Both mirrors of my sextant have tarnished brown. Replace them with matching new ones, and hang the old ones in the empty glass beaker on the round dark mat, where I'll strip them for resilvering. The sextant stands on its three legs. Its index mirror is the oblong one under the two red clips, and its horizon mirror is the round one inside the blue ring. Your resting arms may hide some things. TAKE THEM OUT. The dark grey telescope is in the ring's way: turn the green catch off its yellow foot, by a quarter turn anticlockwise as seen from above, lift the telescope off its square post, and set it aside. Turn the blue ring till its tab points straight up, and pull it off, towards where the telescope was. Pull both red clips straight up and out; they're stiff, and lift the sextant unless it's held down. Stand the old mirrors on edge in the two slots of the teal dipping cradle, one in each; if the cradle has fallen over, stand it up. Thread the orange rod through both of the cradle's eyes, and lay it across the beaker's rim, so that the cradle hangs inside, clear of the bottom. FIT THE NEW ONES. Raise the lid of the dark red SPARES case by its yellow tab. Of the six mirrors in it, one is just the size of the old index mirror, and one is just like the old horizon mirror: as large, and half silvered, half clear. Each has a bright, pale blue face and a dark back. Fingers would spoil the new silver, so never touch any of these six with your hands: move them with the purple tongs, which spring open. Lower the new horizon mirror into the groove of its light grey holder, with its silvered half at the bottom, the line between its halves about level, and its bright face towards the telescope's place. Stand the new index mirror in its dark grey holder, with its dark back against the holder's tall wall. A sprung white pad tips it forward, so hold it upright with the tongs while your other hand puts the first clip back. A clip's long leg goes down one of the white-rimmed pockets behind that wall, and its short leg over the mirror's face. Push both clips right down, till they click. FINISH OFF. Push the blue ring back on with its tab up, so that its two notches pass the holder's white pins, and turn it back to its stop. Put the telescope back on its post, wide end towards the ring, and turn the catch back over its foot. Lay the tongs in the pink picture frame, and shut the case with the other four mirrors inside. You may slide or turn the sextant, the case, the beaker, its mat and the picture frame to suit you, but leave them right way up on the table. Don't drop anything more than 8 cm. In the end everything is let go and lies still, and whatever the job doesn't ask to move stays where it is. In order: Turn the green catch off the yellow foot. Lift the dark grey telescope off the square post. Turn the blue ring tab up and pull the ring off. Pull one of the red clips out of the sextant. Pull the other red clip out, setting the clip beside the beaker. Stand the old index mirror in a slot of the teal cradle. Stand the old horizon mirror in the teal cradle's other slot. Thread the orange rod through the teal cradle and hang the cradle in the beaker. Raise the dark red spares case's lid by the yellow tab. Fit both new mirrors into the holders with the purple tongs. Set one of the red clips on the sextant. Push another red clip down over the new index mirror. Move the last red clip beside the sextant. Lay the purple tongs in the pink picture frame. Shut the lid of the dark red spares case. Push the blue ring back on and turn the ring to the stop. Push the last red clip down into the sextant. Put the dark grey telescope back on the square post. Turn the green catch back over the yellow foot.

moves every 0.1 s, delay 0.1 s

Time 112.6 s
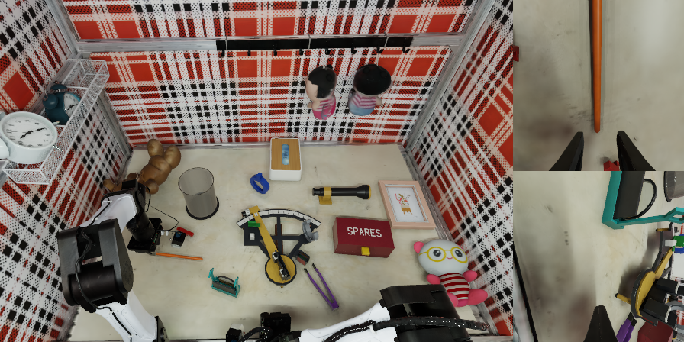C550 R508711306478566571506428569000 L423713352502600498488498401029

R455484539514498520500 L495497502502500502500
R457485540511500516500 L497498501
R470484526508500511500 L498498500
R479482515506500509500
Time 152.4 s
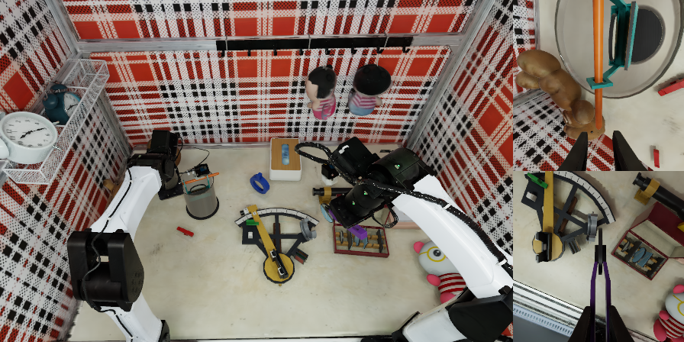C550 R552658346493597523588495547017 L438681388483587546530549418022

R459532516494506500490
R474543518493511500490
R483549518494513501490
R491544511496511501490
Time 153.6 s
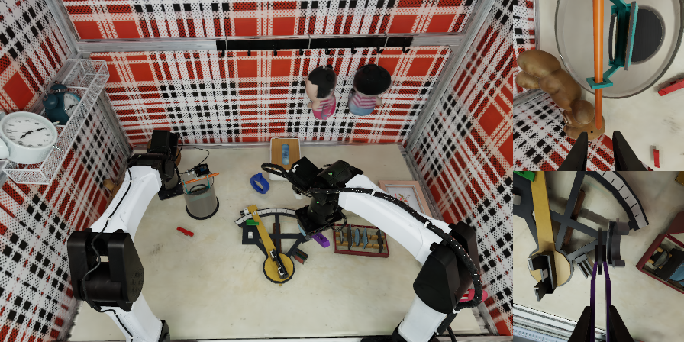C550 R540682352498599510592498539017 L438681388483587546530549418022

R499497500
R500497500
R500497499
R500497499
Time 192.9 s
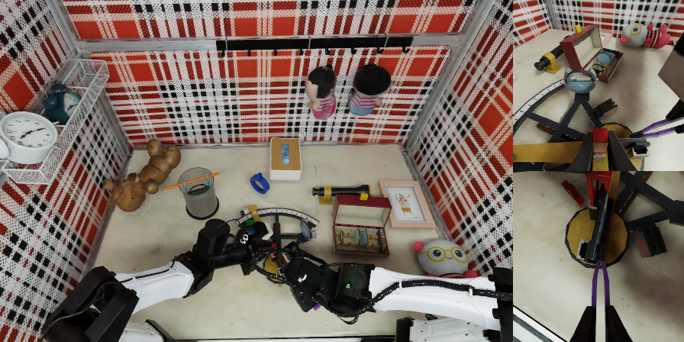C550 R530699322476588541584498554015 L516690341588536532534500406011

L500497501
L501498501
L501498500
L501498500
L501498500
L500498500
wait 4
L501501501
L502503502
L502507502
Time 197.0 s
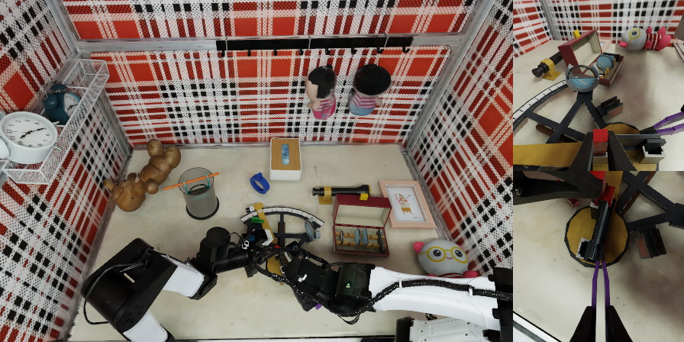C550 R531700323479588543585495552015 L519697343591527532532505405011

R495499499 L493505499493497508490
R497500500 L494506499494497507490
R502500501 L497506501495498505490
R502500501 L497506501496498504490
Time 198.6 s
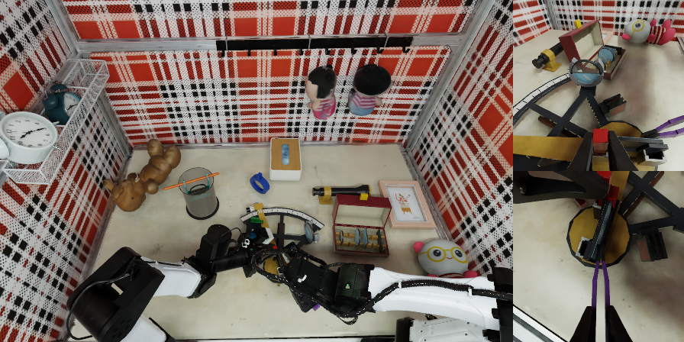C550 R529699321475588541583498555015 L517698343587536533535501406018

R523494471498503499490 L502495499502502497500
R527489468497506496490 L505489499504503496500
R531484466497509493490 L505488499504503495500
R530468477496513492490 L505489499504503496500
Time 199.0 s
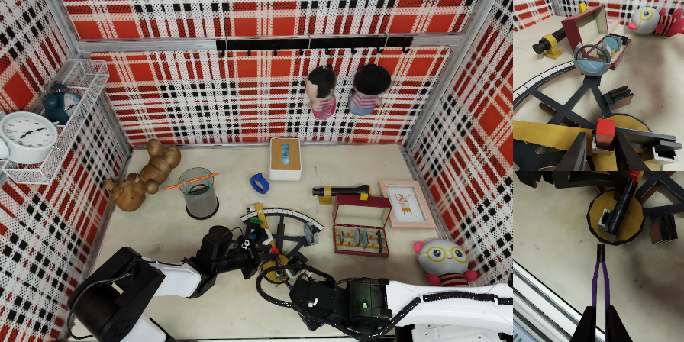C550 R531696309471588538580501560015 L516701343585539535538499407025

R525450493497517494490 L504490499504503496500
R520441519497520494490 L499481498503503497500
R520443534496520492490 L493472497
R521456551494520490490 L491467499498500500500
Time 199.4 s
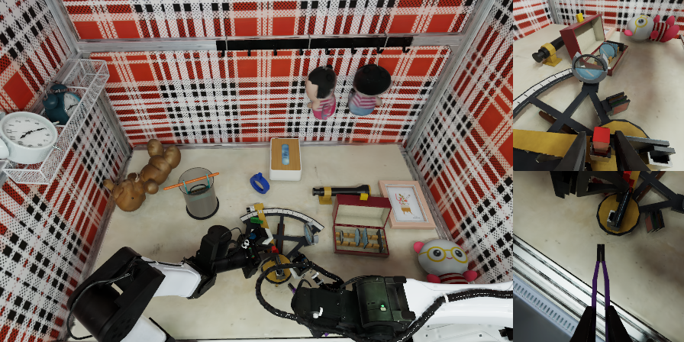C550 R530678306472589536585505552015 L516698342587535533535500406025

R521466555493517491490 L490466503495498501500
R523477558493512492490 L494477510486494502500
R522483558493509494490 L496487512478491504500
R525489560494507496490 L496494512473488504500
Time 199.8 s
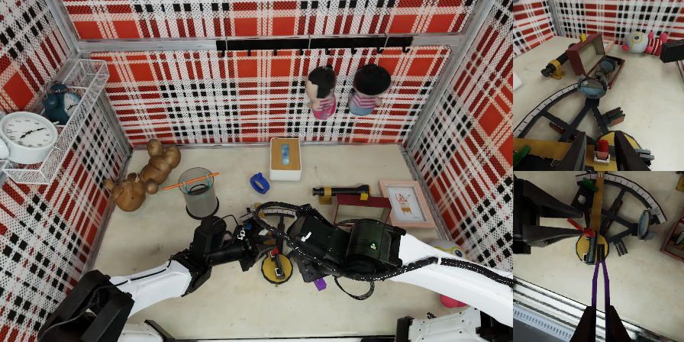C550 R532665327482591538595506532015 L516686343588534533536497407025

R526492560495505498490 L495495513471486505500
R530497559496504499490 L494496512471484505500
R531499559498504501490 L493497512471483505500
R534502559500503502490 L493500510471482505500
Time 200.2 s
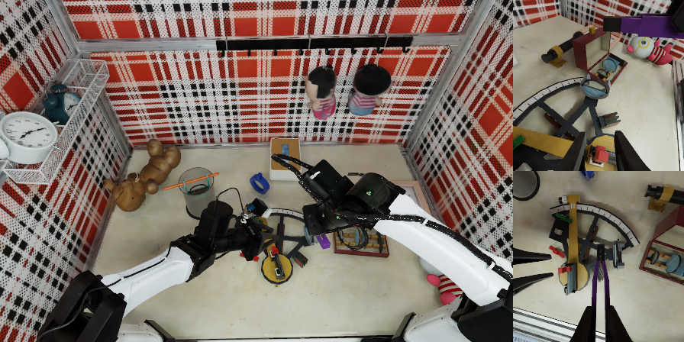C550 R539663349486592537597506522015 L517681347584543532545476414025

R536503559502503502490 L492504509470482506500
R540504557503503502490 L492506507470482506500
R542505556504502502490 L491505506471481506500
R546507553505502502490 L491505505472481506500
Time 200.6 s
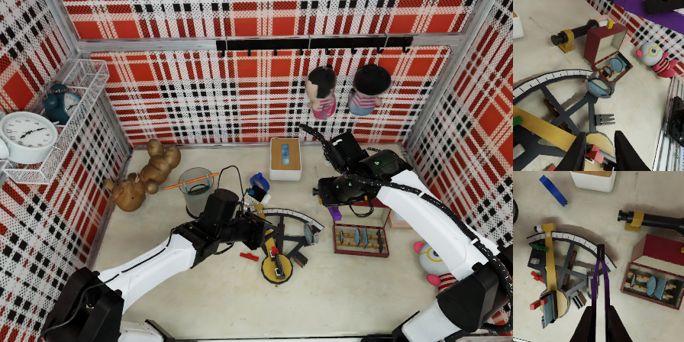C550 R552665369487591539599507515015 L517679351578553532558457431025

R549509551505502502490 L490505504473480507500
R552511547506502502490 L490506503473480507500
R555513544506502502490 L490507501474479507500
R557516539507503501490 L489508500474479508500
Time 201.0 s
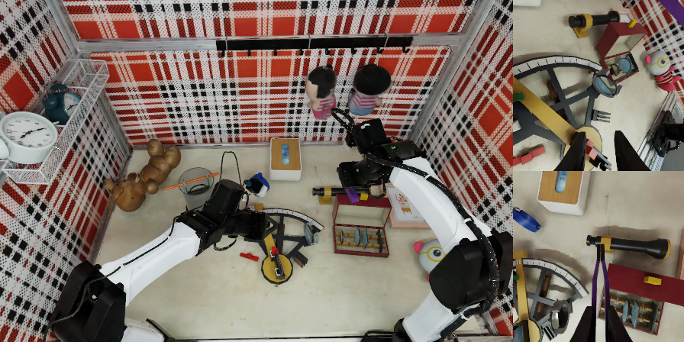C550 R569669385489589545599507510015 L516679353571563530569444454025

R559521535506503500490 L488509499475478508500
R561528529505502499490 L487509499476478508500
R563531526505502499490 L486509498476477509500
R564533521505502499490 L486510498477477509500
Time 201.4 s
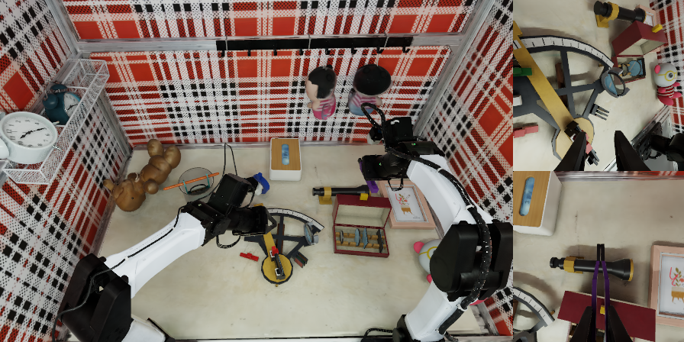C550 R588675397492585551600506506015 L515680355563573527578440481025

R564533517506502499490 L486509498478477510500
R563535513507502498490 L485511496478476510500
R563538509507502498490 L484512496479476511500
R560543503506502498490 L483513495479475511500
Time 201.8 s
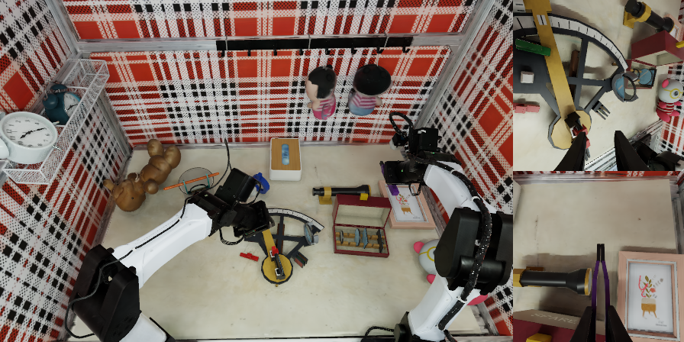C550 R609686402497583556600503502015 L514682356554581524582443509025

R558546500506502498490 L482514495480475512500
R547549495506502498490 L482514494481475512500
R539549493506501498490 L481514493481475513500
R524542493505500499490 L480515493482474514500
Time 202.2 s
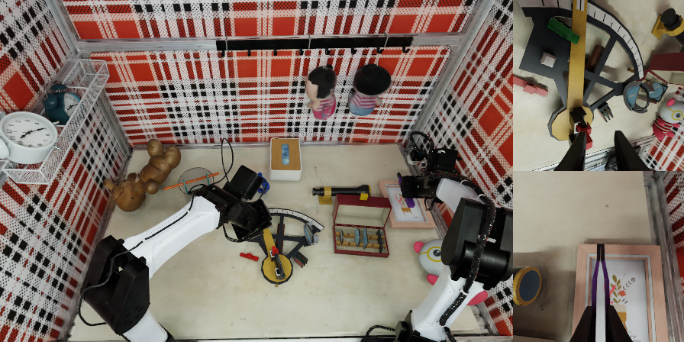C550 R626702400502581559600500498015 L512686356544588518580452537025

R515534496505500499490 L480516493483474514500
R509518499505500500490 L479517492484473515500
R506508500504500501490 L478518491484473515500
R506502499503501502490 L478519491485473516500
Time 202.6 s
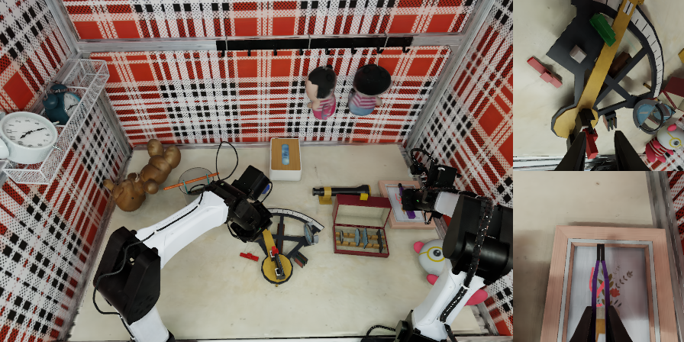C550 R630712399503579561600497499015 L509691356532594513572467561025

R505502497 L477519491486473517500
R505505494499502503490 L476521491487473518500
R504507492498502503490 L475522490488473518500
R503507493498502503490 L474524490489474518500
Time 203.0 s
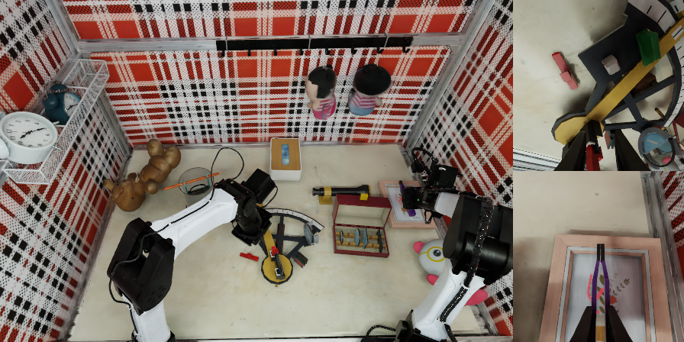C550 R630711400503577564600497499015 L506698356520598507557482580025

R501506494498501503490 L474526489490474519500
R499503497 L476526490492478517500
R499502498 L478527489493482516500
R499502498 L480518490495488513500
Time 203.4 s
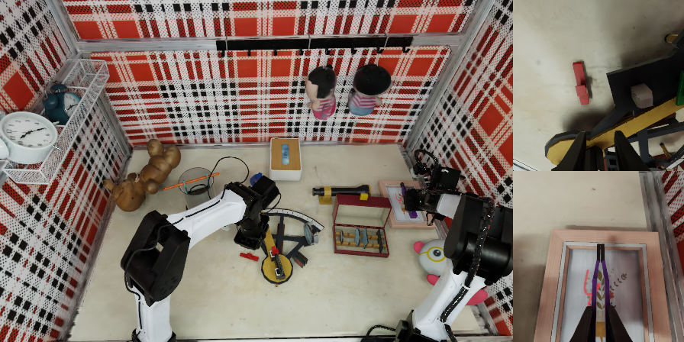C550 R631712399502577563600498498015 L503707355509600503539494592025

R499502498 L482511490496493511500
L484505491497496509500
L484502492497498508500
L484502491497499508500
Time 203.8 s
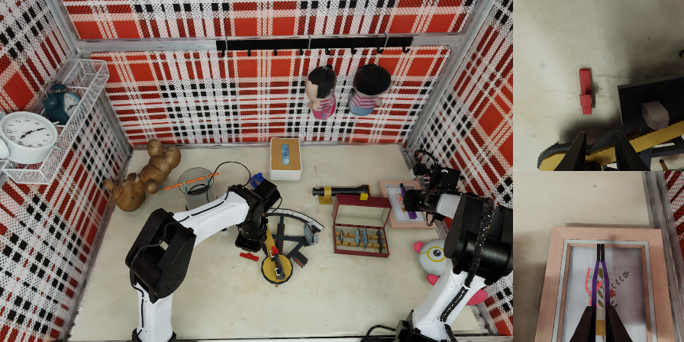C550 R631712398502578563600499498015 L502710355506600502532496595025

L484502491497499508500
L485502490497499508500
L488501491497500506500
L492500493497500504500
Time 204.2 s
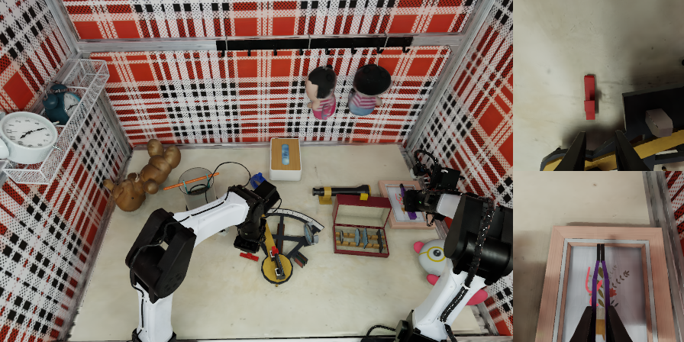C550 R631712398501578562600500498015 L500711354501600502532498595025

L496500496498500502500
L498500498
hold
hold
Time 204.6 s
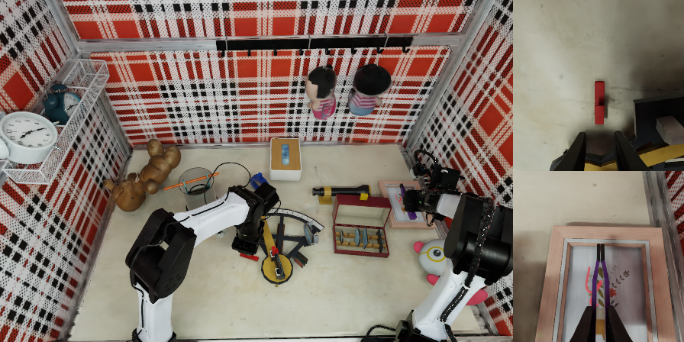C550 R631712398501578562600500498015 L498711353498600499532501595025

hold
R504500504500502498490
R506500508500503498490
R506500508500503497490
R506497508501502497490
R505493507502502497490
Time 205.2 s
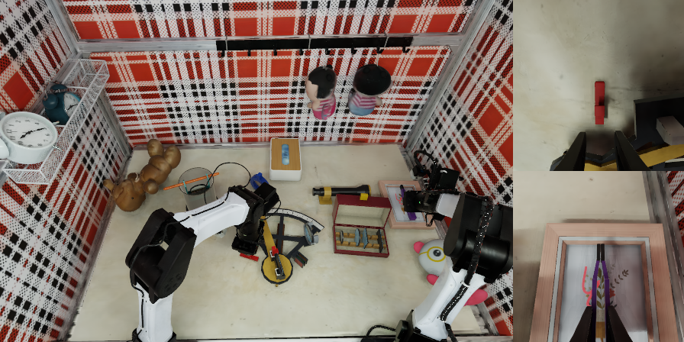C550 R632714398502579561600500496015 L498711353498600499532501595025

R505492507502501497490
R504492507502501497490
R504492507502501498490
R503494506
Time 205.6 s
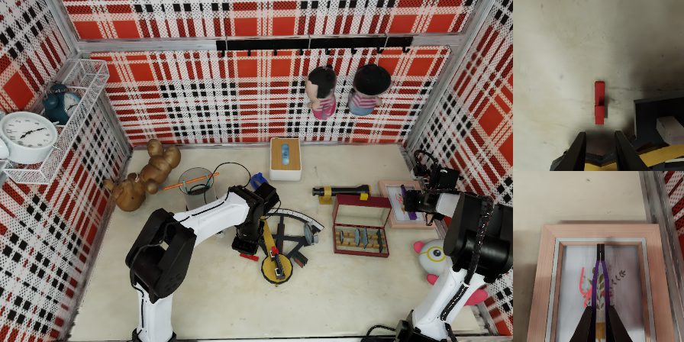C550 R632714399504579561600499495015 L498711353498600499532501595025

R502496503
hold
hold
hold
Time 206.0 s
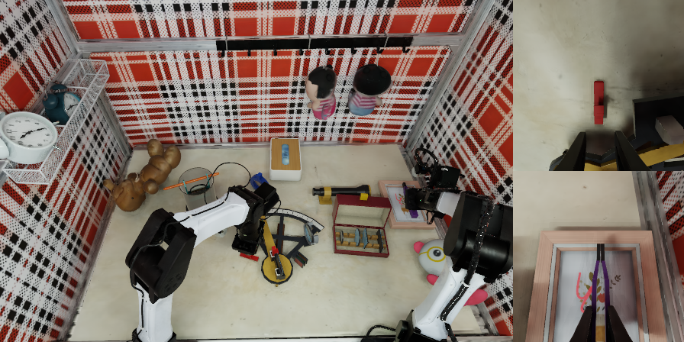C550 R633713400505578562600498495015 L498711353498600500532501595025

R498505501501499499490 L501510499500501499500
R496510502 L502519499500501498500
R496517501 L502526499
R495523499 L503527501
R494521497 L504527503
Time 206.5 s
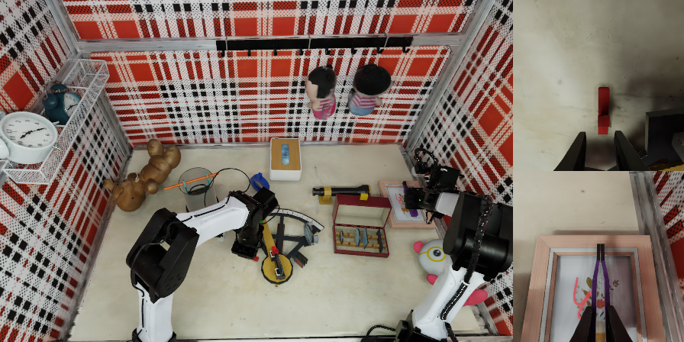C550 R634714401506577564600497494015 L497716352499600499532501595025

R494514496 L504527504
R495507497 L504518504
R494505497 L504510504
R494506496 L503503504
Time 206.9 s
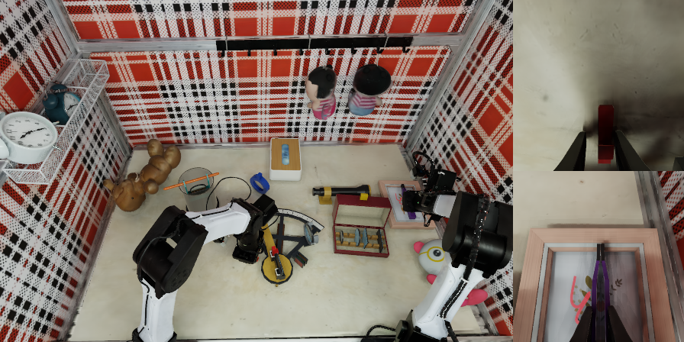C550 R634717401506577563600497494015 L498723352499600499532501595025

R494506496 L502501502
R495505496 L501501501
R495506495
R495506494497499501490
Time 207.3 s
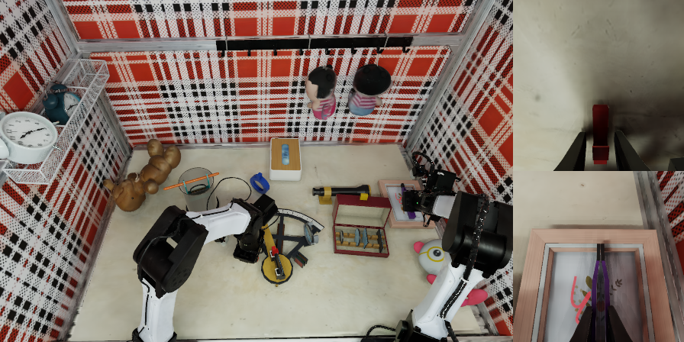C550 R634717401507576565600496495015 L498723353500600500532500595025

R495506494497499501490
R495506495497499501490
R495506495497499501490
R496506495497499502490
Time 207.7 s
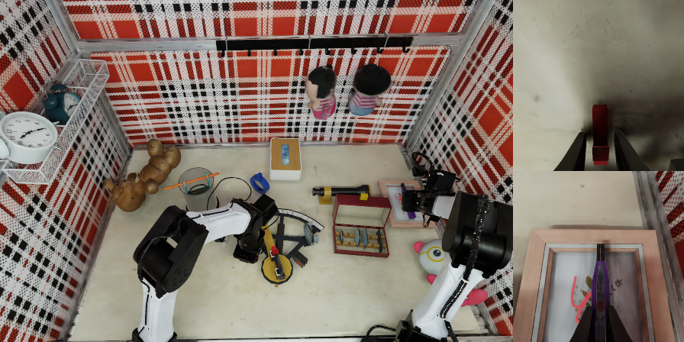C550 R634716401507576565600495495015 L498723352500600500532500595025

R496506495497499502490
R496506495497499502490
R496506495497499502490
R498506498497499502490 L500501500499500500475
R501505501 L500501500499500500475
R501505501498500502531 L501501501500500500490
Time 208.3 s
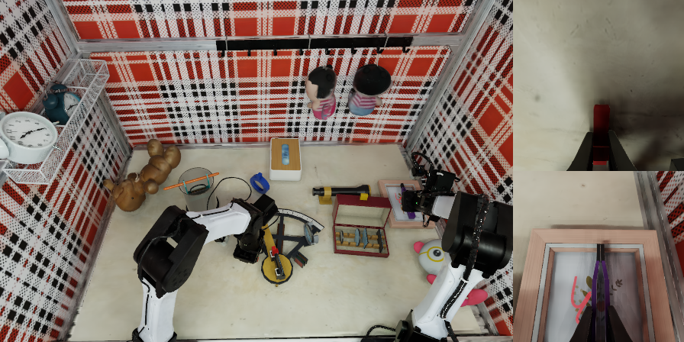C550 R633717401507576565600495495015 L499723352500600500533500595012

R501504502498500501531 L500501500500500500489
R503503503500500500523 L500501500500500500489
R506497507
R505497507
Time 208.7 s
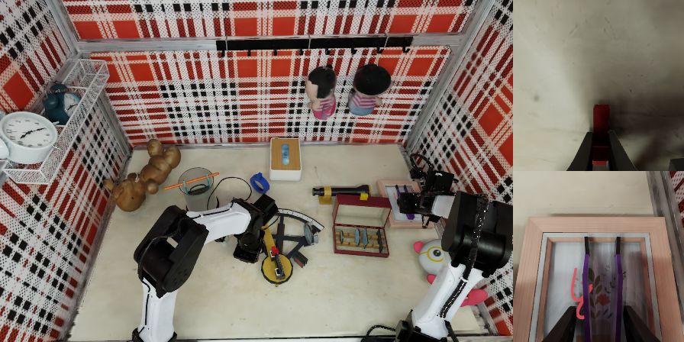C550 R632719400505579561600498496044 L499723352500600500533500595012

R506497507
R506497507
R506497507
R506497506
R506497504
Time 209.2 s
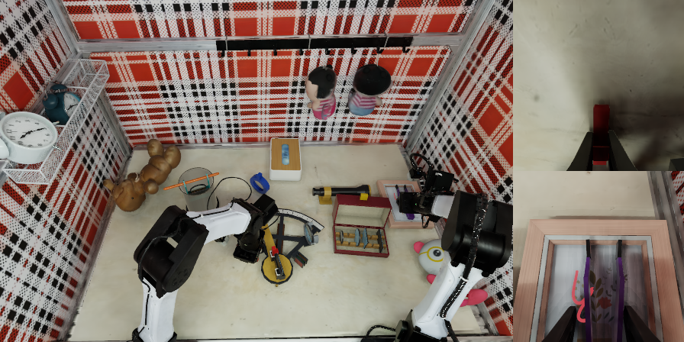C550 R632719400504578562600498496045 L499723352500600500533500595012

R505497503
R505497502 L500491500
R505497502 L500481500
R504497501 L496475499499506500490
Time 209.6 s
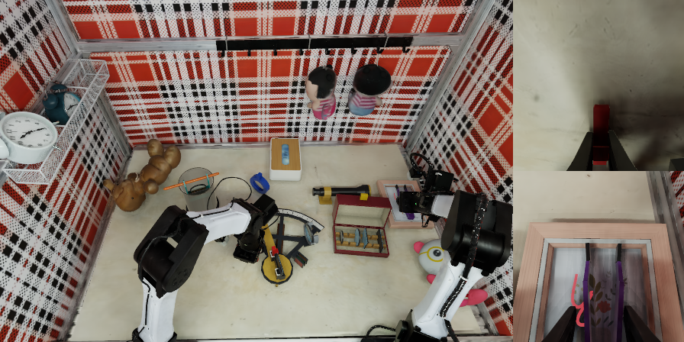C550 R632719401504578563600498497045 L499723352500600499533500595012

R503497501 L492470499499511500490
R502488493 L485472496499518500490
R501479486 L481474496500522499490
R499468479 L480475497501526498490
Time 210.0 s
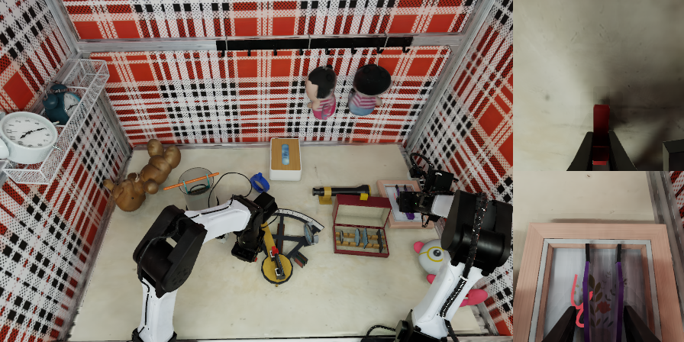C550 R632719401504578563600498497045 L497721352499600496543504590012

R498457474500501500500 L480479495501528498490
R492439480500501501500 L481483493500529498490
R485428487499501502500 L482485493500530498490
R472426493496501504500 L484484494501530498490
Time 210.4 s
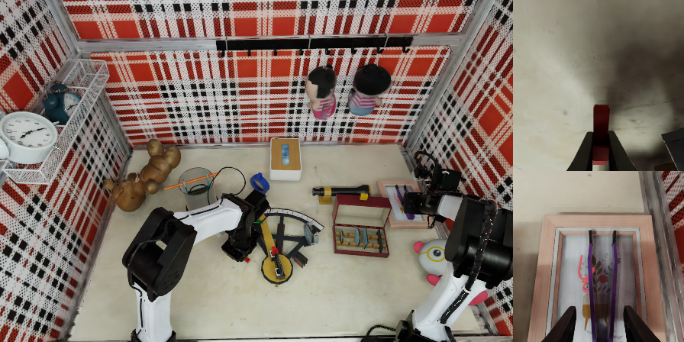C550 R631710394505580559600497496045 L493719350499600495565504576012

R464425498494502505500 L485483495502530498490
R449433496491502506460 L486483496502530497490
R444441490488504506460 L486483496502530497490
R440452482486506506475 L487484496503530498490
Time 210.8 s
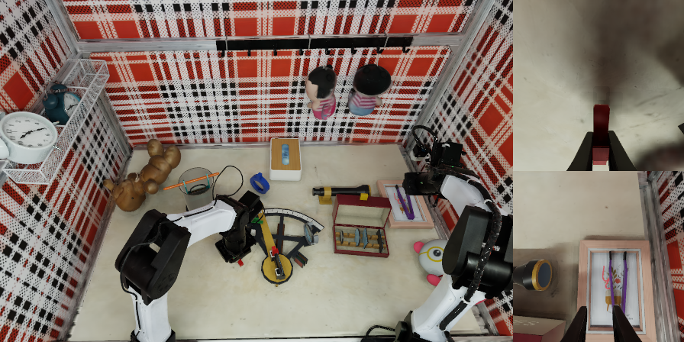C550 R621690397502583555600499497013 L489718348499600494584504554012

R439457478485507505500 L488484496503530498490
R439472475484508503500 L490484496503530498490
R441485475484509501500 L489484498504530498490
R453510479486509499500 L489486498504529498490
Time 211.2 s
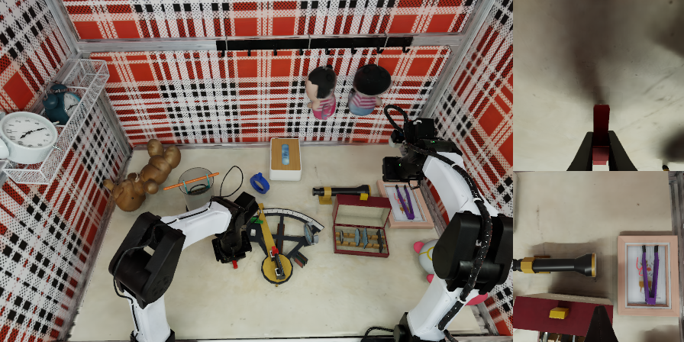C550 R601677396500590545600501496000 L487718345499600494596503528012

R465528484487509498500 L489487498504529498490
R483533491492509498500 L491490500505529498490
R494532496495508499500 L492492502505528498490
R500518500500506500500 L494501504506521498490
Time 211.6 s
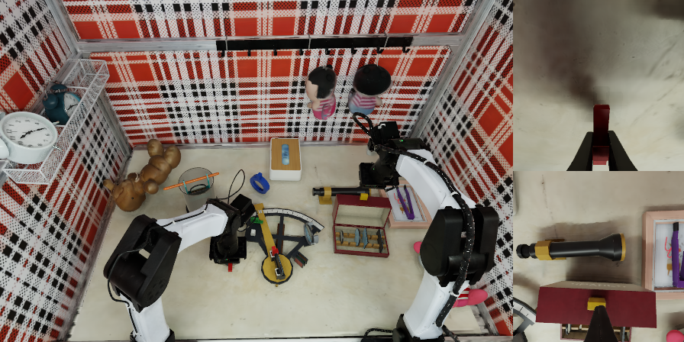C550 R589686391504595531600498493000 L484718342498600493600502500012

R500504504503504500500 L496510506506515498490
R499495504504503500500 L497511507506508498490
R499493503504502500500 L499510509506504498490
R498493501503502501500 L499505510506502499490
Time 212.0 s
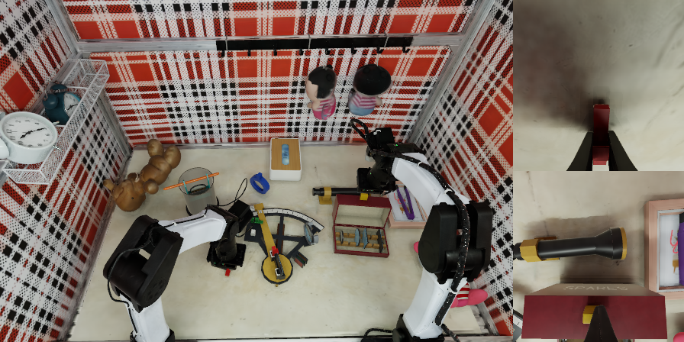C550 R589690391506595529599497490000 L483723341499600494599500484012

R498493501503501501500 L499500509505500499490
R498494500 L498500507504500500490
R498494500 L498500506504500500490
R498495499 L497500505503500500490
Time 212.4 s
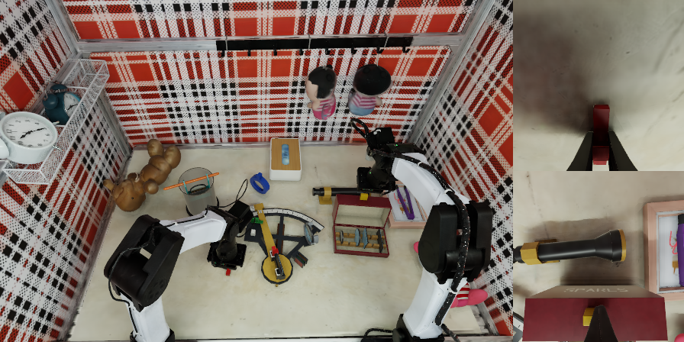C550 R589690392506595530599498488000 L484723342499600496599500483012

R498494499 L497500504
R499494499 L497500504
R500494499 L497500504
R500496499 L497500503
